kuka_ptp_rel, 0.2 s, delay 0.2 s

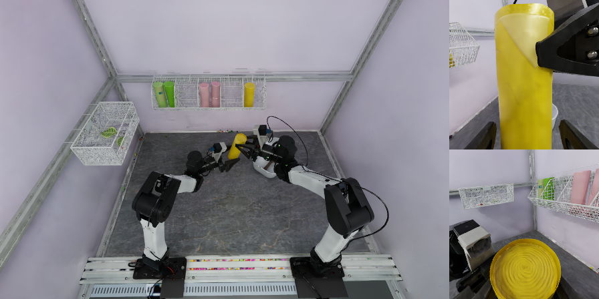R joints 22 101 63 43 -44 9, 415 -12 291, 41 91 6, 91 -40 -10, 43. L joints -23 111 54 65 44 0, 412 11 219, 40 -91 10, -91 -40 -10, 67. Camera -118 58 896, 63 -1 -78, -1 -100 0

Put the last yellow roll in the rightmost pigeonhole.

R: PTP_REL {A1 -0.09, A2 -0.92, A3 0.98, A4 -1.89, A5 3.97, A6 -0.27}
R: GRIP(0.0)
L: PTP_REL {A1 3.16, A2 -2.79, A3 -4.77, A4 2.04, A5 2.27, A6 -0.59}
